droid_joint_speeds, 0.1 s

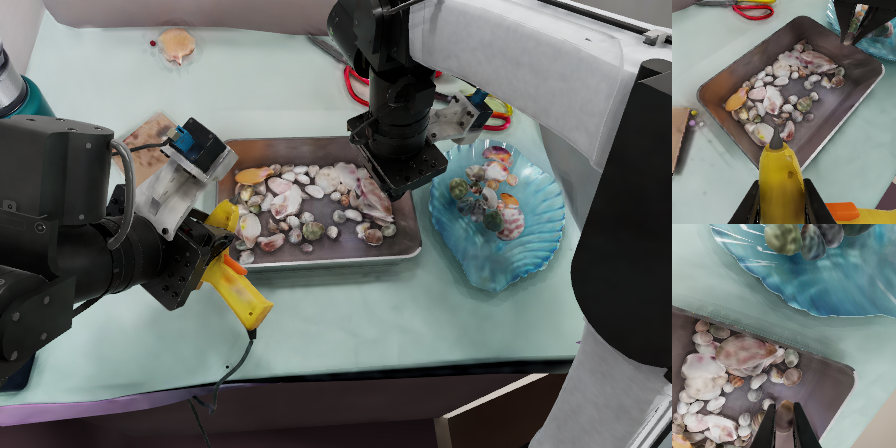R joints 15 112 90 -72 7 87, 345 -157 92, -3 -12 -99, -95 -30 7, 13. L joints -23 72 41 -16 19 18, 293 49 130, 47 -55 -69, -75 -66 1, 30. Camera 56 -1 558, 47 -15 -87, -17 -98 8

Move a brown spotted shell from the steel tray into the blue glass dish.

[-0.37, -0.27, -0.35, 0.11, -0.02, -0.29, 0.89, 0.00, 0.00, 0.00, 0.00, 0.00, 0.00, 0.79]
